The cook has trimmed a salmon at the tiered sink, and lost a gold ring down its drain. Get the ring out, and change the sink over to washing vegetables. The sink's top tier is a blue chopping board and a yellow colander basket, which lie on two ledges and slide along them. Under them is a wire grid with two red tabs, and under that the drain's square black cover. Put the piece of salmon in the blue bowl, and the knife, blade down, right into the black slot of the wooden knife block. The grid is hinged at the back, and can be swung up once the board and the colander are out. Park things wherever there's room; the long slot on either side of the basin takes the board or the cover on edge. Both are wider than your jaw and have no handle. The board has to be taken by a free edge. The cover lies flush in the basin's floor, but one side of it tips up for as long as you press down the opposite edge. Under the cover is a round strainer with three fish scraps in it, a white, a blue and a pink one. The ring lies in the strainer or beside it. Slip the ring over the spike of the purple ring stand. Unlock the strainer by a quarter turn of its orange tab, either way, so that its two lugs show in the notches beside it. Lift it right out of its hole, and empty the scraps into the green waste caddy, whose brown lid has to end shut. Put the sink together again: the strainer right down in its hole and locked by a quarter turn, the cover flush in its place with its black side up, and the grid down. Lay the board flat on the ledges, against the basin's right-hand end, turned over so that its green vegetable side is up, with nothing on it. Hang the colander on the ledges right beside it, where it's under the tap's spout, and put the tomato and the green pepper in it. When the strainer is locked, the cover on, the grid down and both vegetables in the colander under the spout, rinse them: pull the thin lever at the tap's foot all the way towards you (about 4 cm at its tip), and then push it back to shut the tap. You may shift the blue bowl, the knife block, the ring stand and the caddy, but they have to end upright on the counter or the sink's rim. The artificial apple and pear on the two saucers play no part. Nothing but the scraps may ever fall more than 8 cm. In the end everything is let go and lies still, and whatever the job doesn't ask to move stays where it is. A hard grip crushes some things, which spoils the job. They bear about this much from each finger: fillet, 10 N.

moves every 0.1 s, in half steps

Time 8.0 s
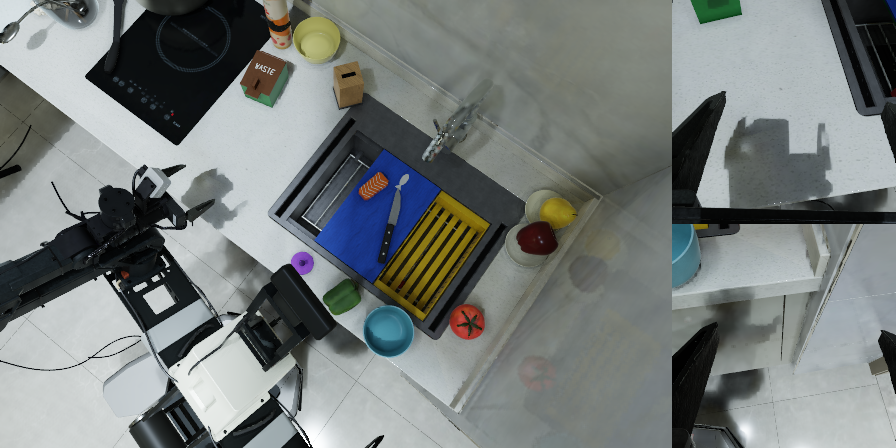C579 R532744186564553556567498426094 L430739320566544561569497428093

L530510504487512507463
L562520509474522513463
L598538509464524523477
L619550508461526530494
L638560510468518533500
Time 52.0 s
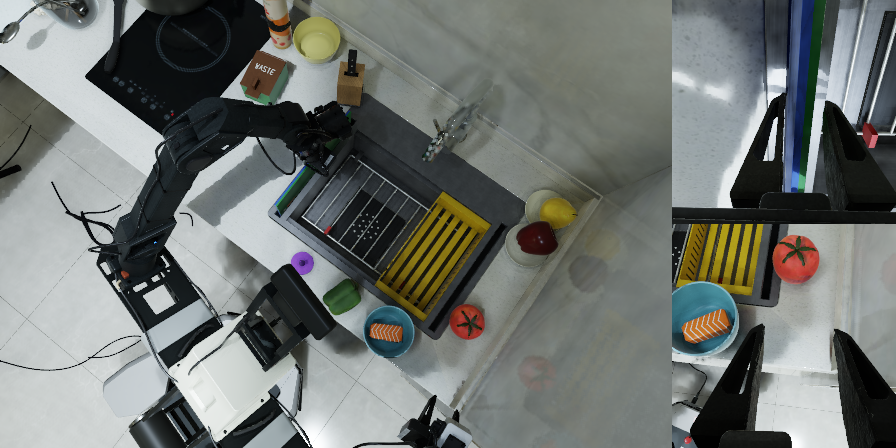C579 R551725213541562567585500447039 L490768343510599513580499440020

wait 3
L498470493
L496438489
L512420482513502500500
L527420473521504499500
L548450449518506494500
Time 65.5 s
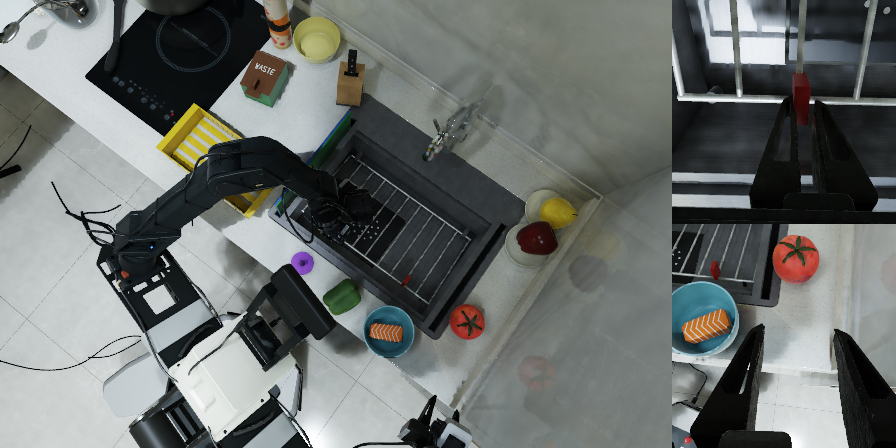C579 R551725213541562567585500447039 L497783306503600504580500440008

L537396550525498479493
L542402559523500480493
L547406563525500479493
L554414571526498477493
L557422576525496479493
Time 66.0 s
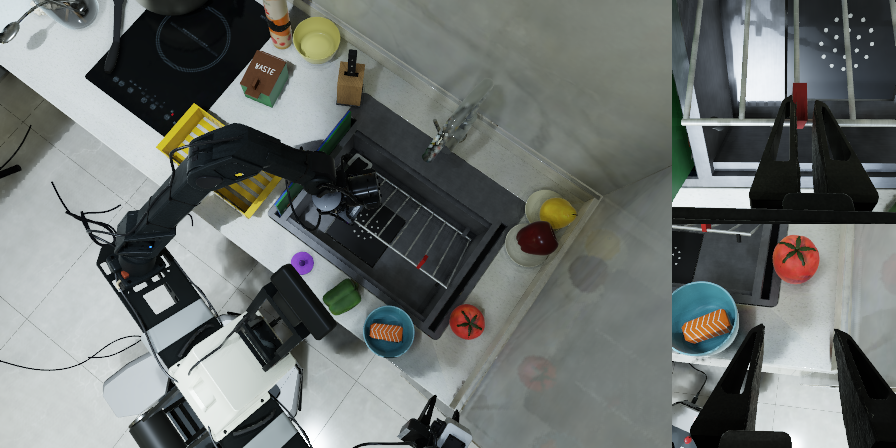C579 R551725213541562567585500447039 L506764318516597521579500439008

L562432583525496479493
L565442585525496479493
L567456586525496479493
L565466588523496480493
L567478589523496480493
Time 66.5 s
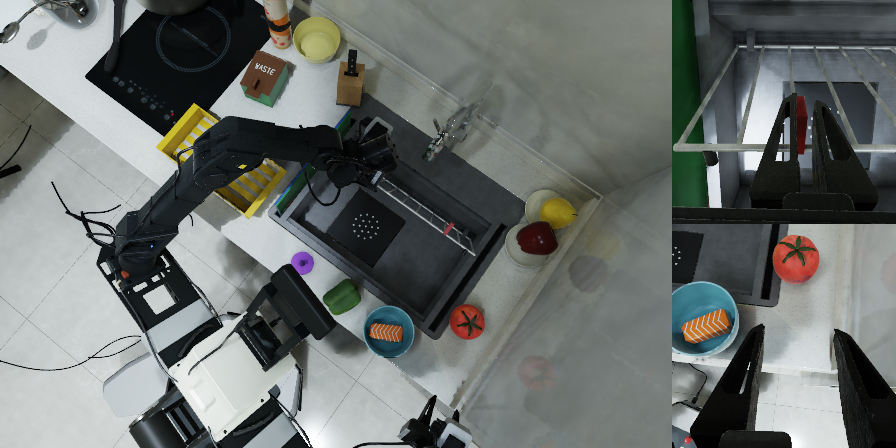C579 R551725213541562567585500447039 L519752335529589536579499439008

L567488589523496480493
L562500580521496483493
L555508572518498487493
L547514560516498487493
L539516551514496488493
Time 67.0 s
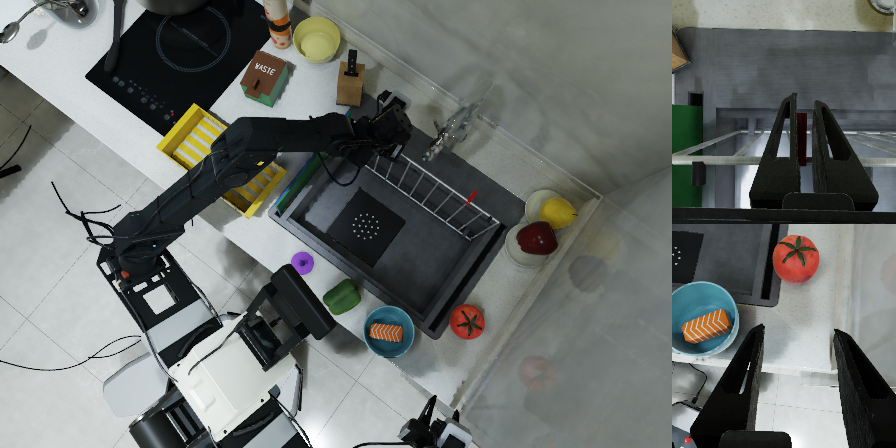C579 R551725213541562567585500447039 L533750354540576551580499440008

L523514529507498495493
L511512512
L505510504500500500521
L503510502500500500521
L502510501500500500515
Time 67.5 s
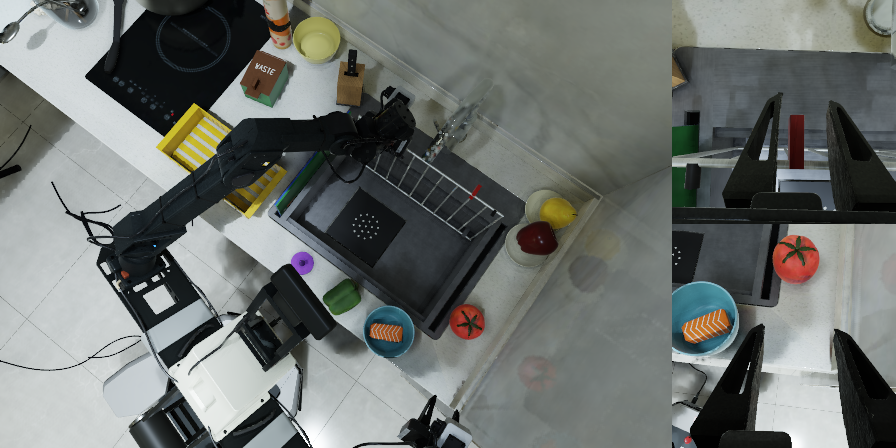C579 R551725213541562567585500447039 L535750356541574553580498440026

L500510500
L498508499
L498506499
hold
hold
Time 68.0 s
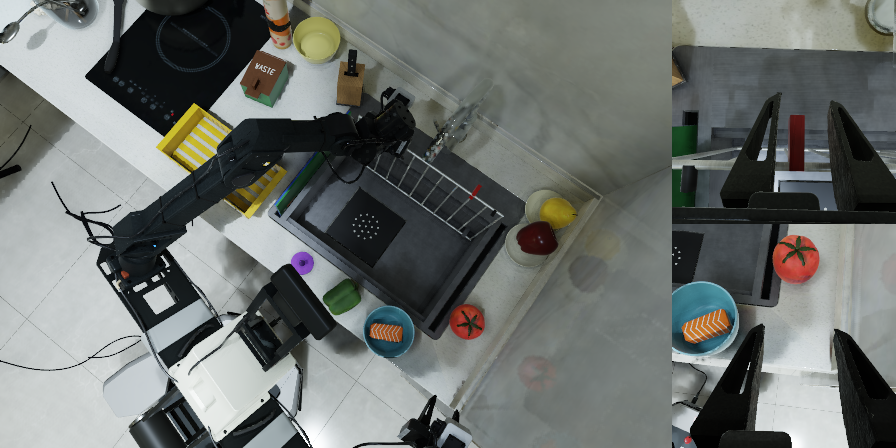C579 R551725213541562567585500447039 L535751356541574553580499440027

hold
hold
hold
R492518532500490513522 L485470483502502501500
R483536563500478526522 L472440465
R471562600498472542512 L467428451498506506493
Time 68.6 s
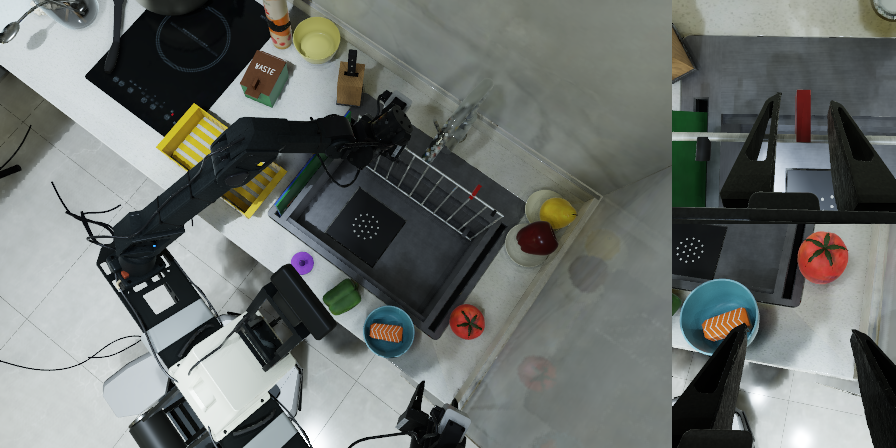C579 R548729220529565570588510454060 L532748353538576553579502439026

R476574617494478546500 L466428447497512508493
R470582627491480547500 L463480447490516513486
R474588625488486544500 L459526442483518518487
R473588624488488541500 L453576437474520526490
R474590622487490538500 L449606429468520531493
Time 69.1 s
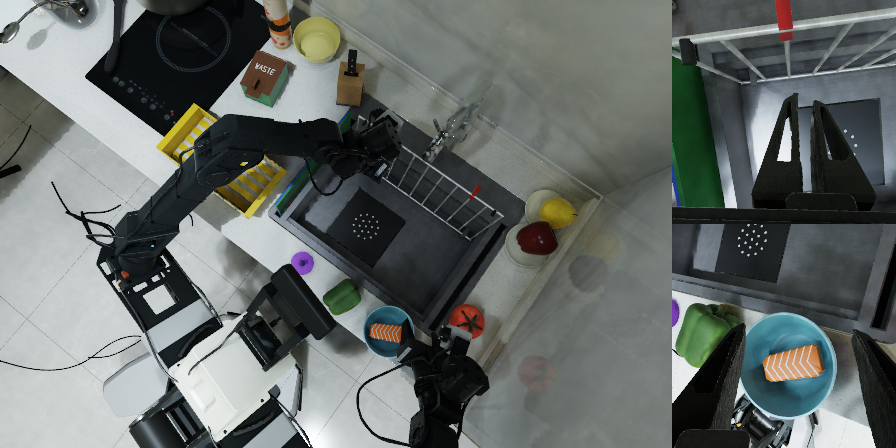C579 R543745250496573568584539463061 L523752338534587536569502428004

R471590623490490535500 L448622433471516533495
R470592622491492534500 L449630439474514533500
R466594619491496534500 L449636439475516531500
R465596618491498534500 L449636439476516530500
R462596615492502532500 L456616447480512525500
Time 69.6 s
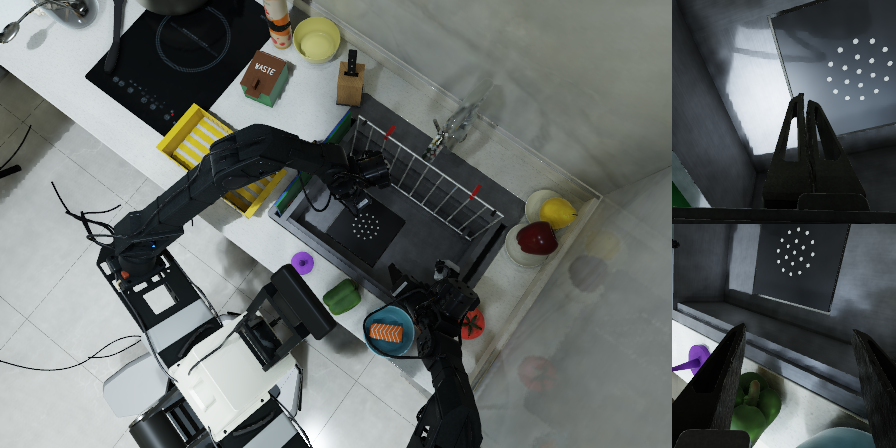C579 R537764279474572565570560462061 L511781323515598511558501419000

R460598614493508531500 L462598454481510521500
R462586595496508527500 L480556474488506511500
R466574578498506522500 L493522492
R479546542498502512500
R488520516
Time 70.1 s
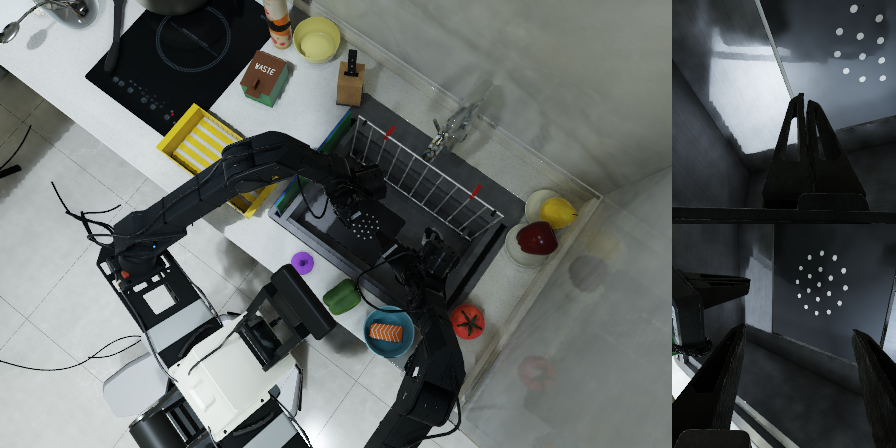C579 R531780296465568565557570457061 L507792318507600504555499417000

R496502505
R499498504
R498498503
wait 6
L499530502
L500560503
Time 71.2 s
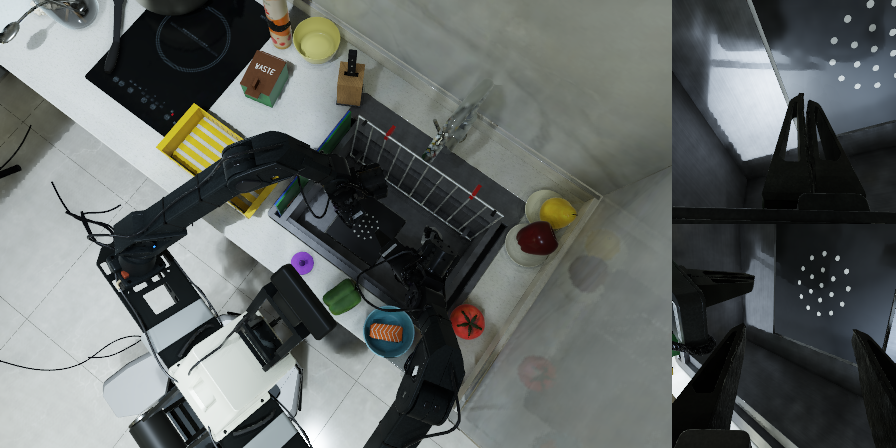C579 R530779297465567565557571457061 L509793319510599504555498416000

L495570503
L490564500
L494550498
L494540498
L494538498
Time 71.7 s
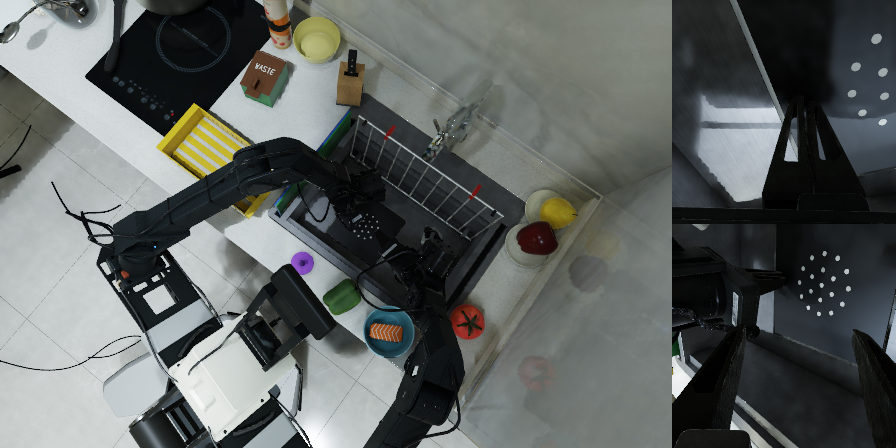C579 R530779297465567565557571457061 L509804319509600504555499416000

L494538501
L496530499
L494522498
L494512498
L498508496
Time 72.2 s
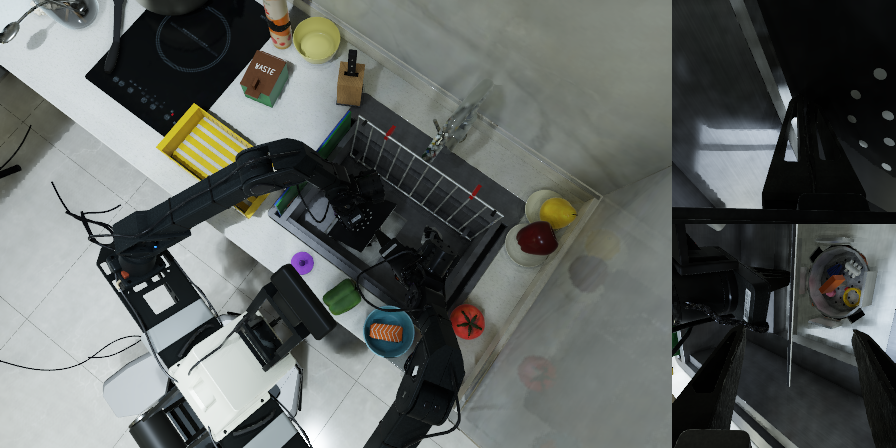C579 R530779297465567565556571457061 L508808320508600505555499417000

L498508496
L498508496
L498508496
L498508496
L498508496
L498506496
L497506498
L497508498
L497508498
R489520520 L498506496
R478540541 L498506496
R467558548 L497506498
R465566547 L497506498
R479546527497500500460 L497506498
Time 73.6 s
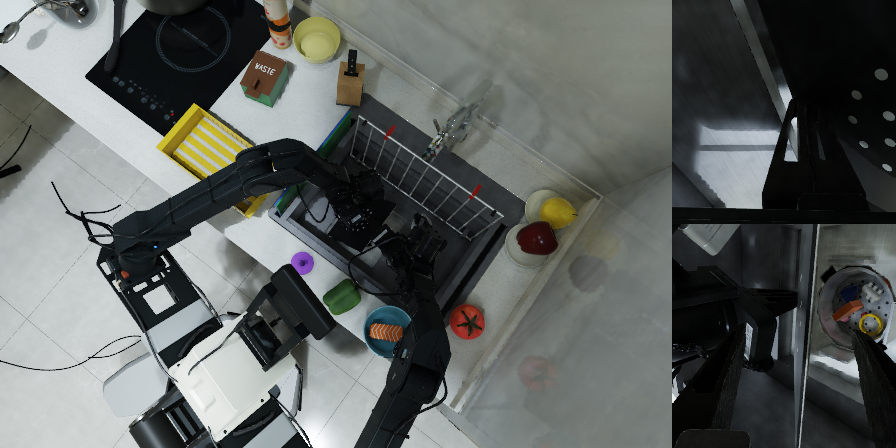C579 R525787307464566566556572458054 L508808320508600505555499417000

R489526507497500500460 L498506496
R500510497498500499460 L498506496
R506502499498502499472 L497506498
R506502499498502499486 L497508498
R503498500 L497508498
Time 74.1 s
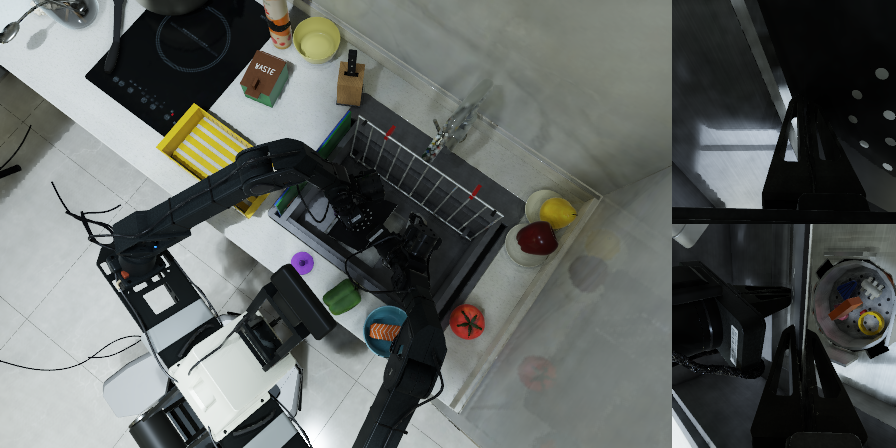C579 R524790306464568564556571457003 L508808320508600505555499417000

R502498501 L498506496
L498508496
L498508496
L497508498
L497508498
L498506496
L498506496
L498508496
L497508498
L497508498
L498506496
L498506496
L498508496
L498508496
L497508498
L490476503
L485442506
R515468491 L497418500505498494500
R526438480 L514406498513496487500
R542412470501500486498 L545394472518492474500
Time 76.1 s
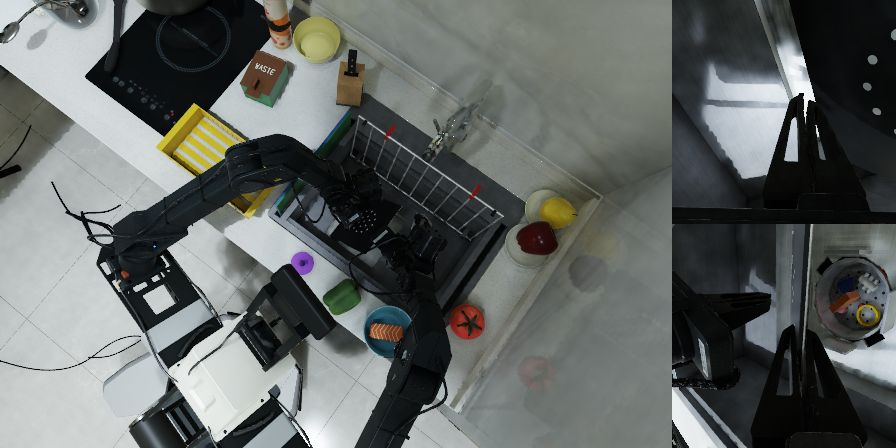C579 R528783304466569564557569456003 L508797318512599509557501418000

R549400465501502473498 L570384454524490463500
R545414459504506457498 L568392450523494462500
R536432457506508444498 L555408460519494469500
R539428439518514448498 L526444480511496483500
R548416421531518458498 L511472496503498492500
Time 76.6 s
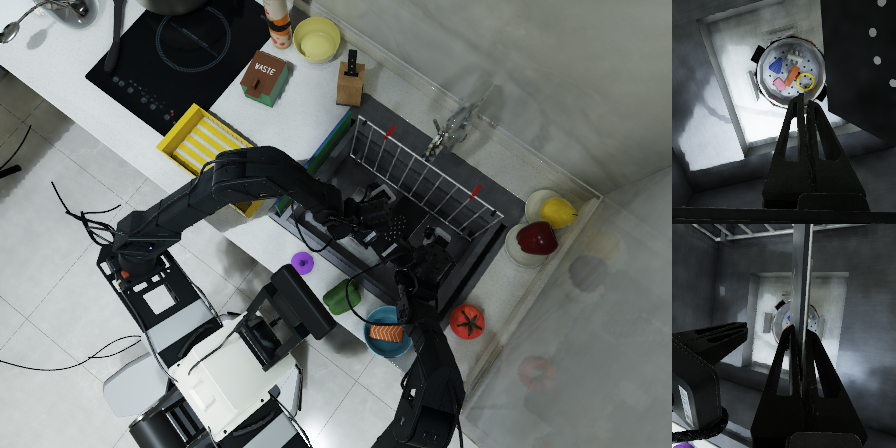C579 R540764294502569573576546454003 L520780308532592524561499421000

R569412417506530457498 L501484506
R583414425478544454498 L499488507
R581406450462542464498 L499488507
R581400465457538476498 L499488507
R584412485470524486498 L498490506
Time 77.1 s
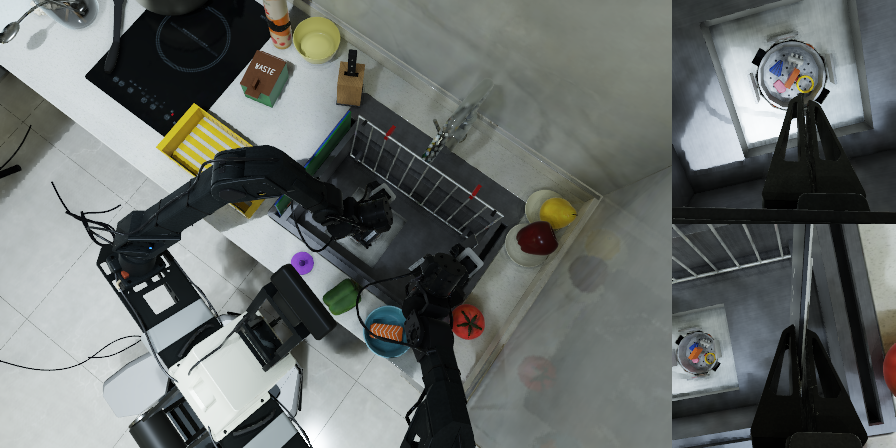C579 R562744278546577544564506423003 L520779309533591524561499421000

R574432500481510495498 L499494504
R543474501488504498498
R513504503494500501498
R496516502
R496516499
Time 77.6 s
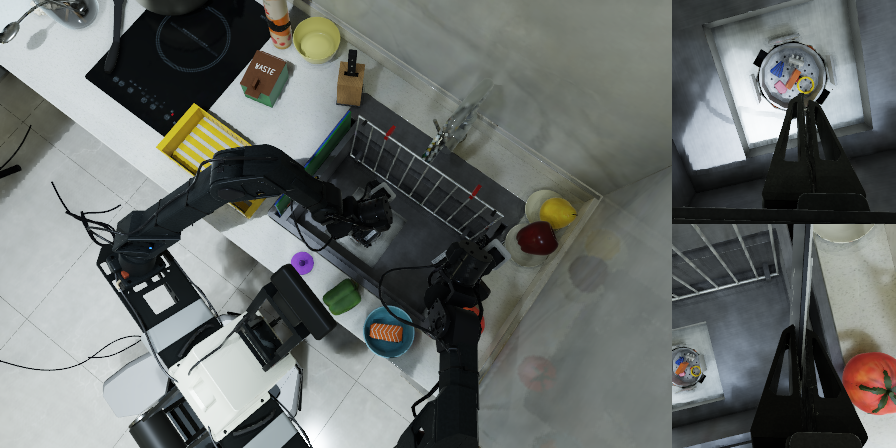C579 R569737278548579538561501421003 L520778309533591525562499421000

R496510499
R496506499
R497506500
R498504499
R498506499
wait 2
L501516498489484504530
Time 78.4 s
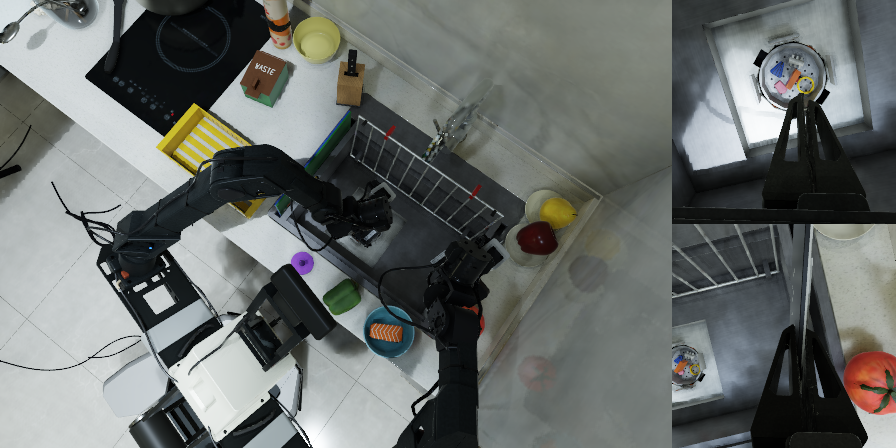C579 R569738278548579538561501421003 L520778309532592524564498423005

L501532496475468508530
L504550495469458513520
L499564494466454517500
L501568493466454517500
L499570492467452519500
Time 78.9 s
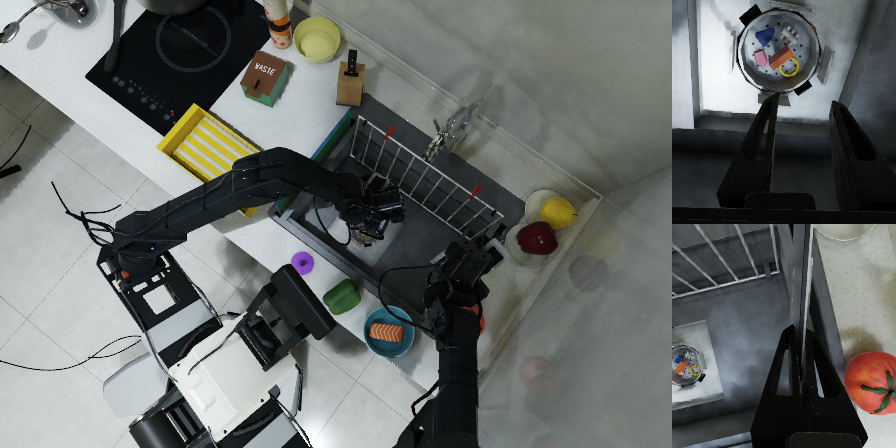C579 R569738278548579538561501421003 L521786308519598508588487453029

L499568492467450519500
L497570490468452518500
L496566492472458516500
L495558493473462514500
L497538495485480509500
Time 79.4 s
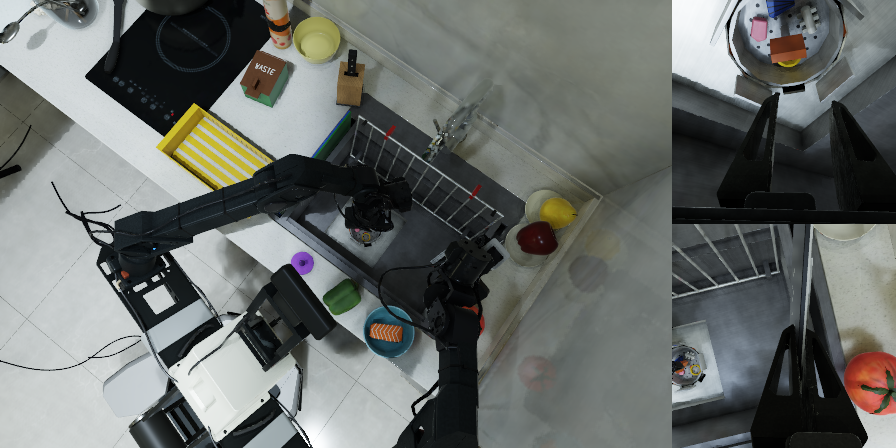C579 R569738278548579538561501421003 L522798306508599486600492497029

L496522499496496505500
L495510496
L500504497
hold
hold
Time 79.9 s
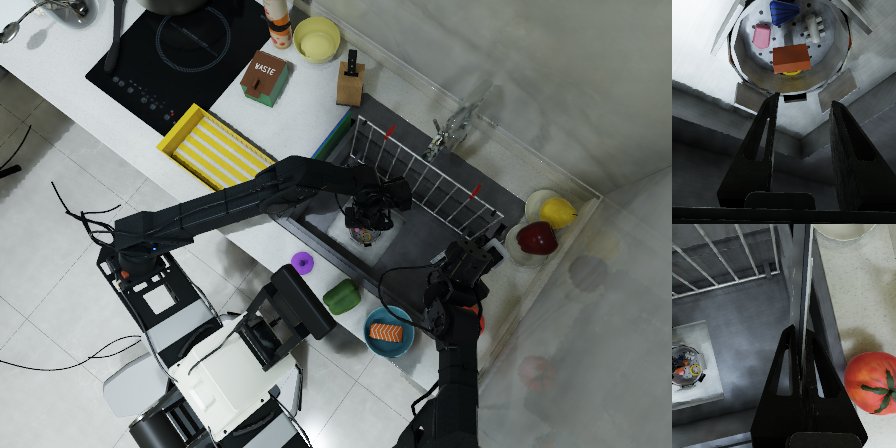C579 R569738278548579538561501421003 L522800307506599485600493500029

L497504498
L497504498
hold
hold
L501520496
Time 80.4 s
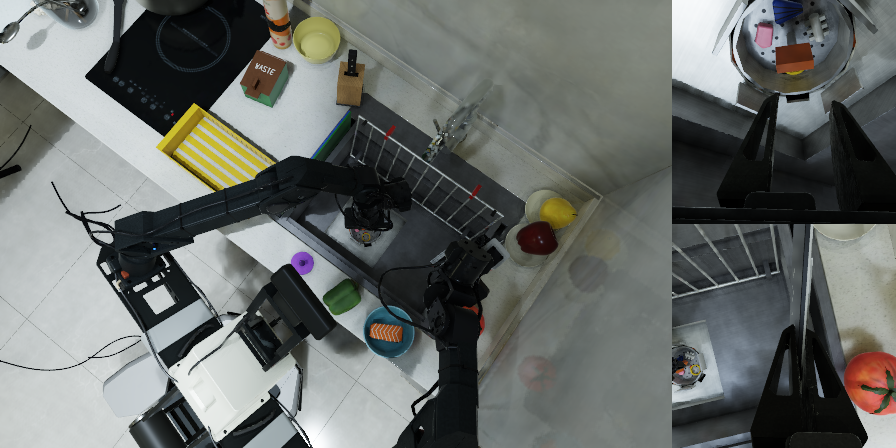C579 R569738278548579538561501421003 L521801306506599484600494500029

L502540494
L500556490
L499562489
L499562492
L499560494
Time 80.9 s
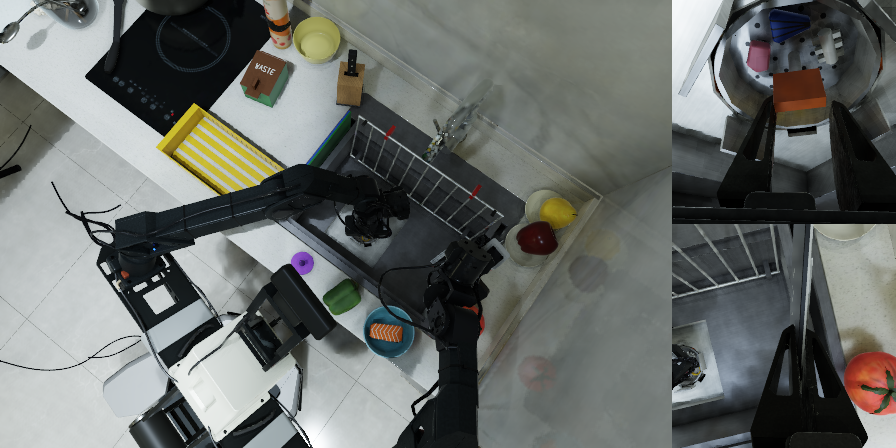C579 R569738278548579538561501421003 L522812304506599484600494500029

L500538497500500500493
L500518500500500500493
L500504503500500500486
L502502504500500500486
L500502503500500500487
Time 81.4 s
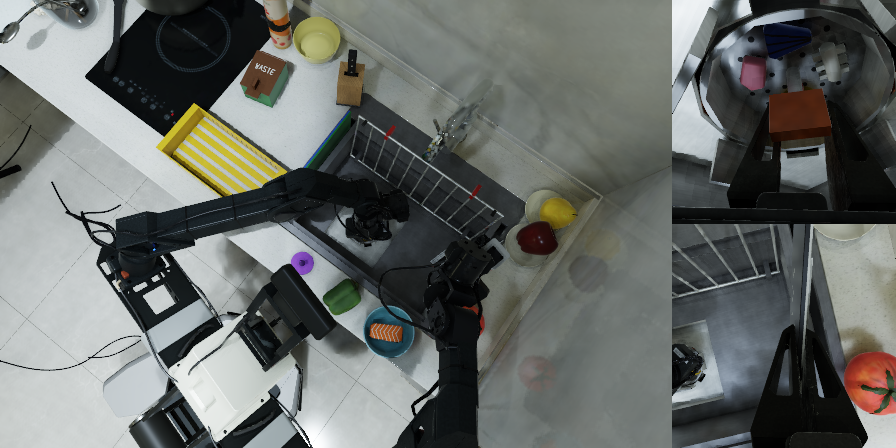C579 R569738278548579538561501421003 L522816303506598484600494500022

L499502504500500500493
L499500504502500501493
L498502503502500501493
hold
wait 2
L499476502501500496490
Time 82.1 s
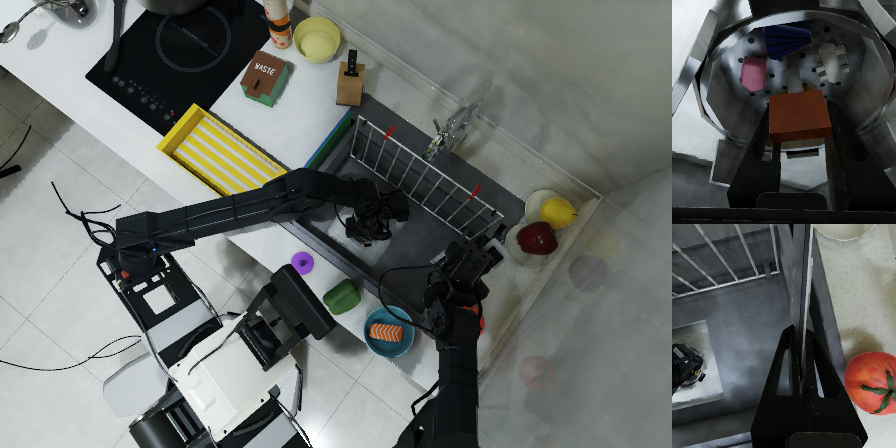C579 R569738278548579538561501421003 L522816303506598484600494500022

L499452502503500490490
L500432500504500488490
L513414503504498483490
L515396497506502474490
L515366497506506467490
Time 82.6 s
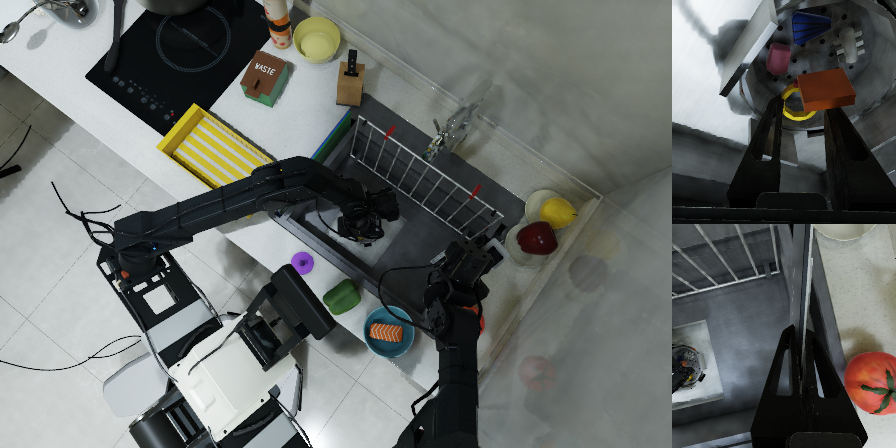C579 R569738278548579538561501421003 L518809304513598487599487499022

L495332483504522475490
L482326478504536485490
L452356467504542498490
L428376455502546507490
L420380449499548507490
